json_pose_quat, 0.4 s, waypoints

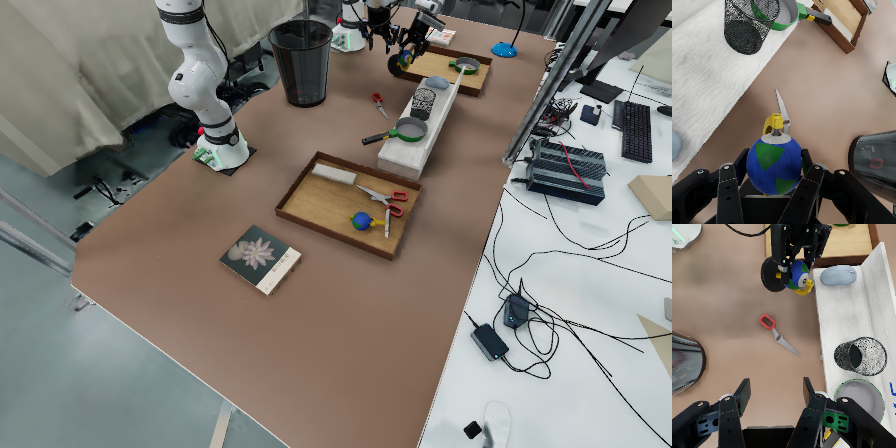R 397 -31 313, -1 28 -96, 100 1 0, 63. L 433 189 186, -14 -55 -82, -74 -49 46, 63. Camera 839 -1129 866, -29 49 -82, 87 49 -1
{"right": {"position": [0.397, -0.031, 0.313], "rotation": [0.102, -0.696, -0.704, -0.099], "gripper": 0.063}, "left": {"position": [0.433, 0.189, 0.186], "rotation": [0.291, 0.862, -0.412, 0.056], "gripper": 0.063}}

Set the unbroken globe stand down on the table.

{"right": {"position": [0.397, -0.028, 0.306], "gripper": 0.062}, "left": {"position": [0.420, 0.134, 0.211], "rotation": [0.311, 0.794, -0.502, 0.146], "gripper": 0.023}}
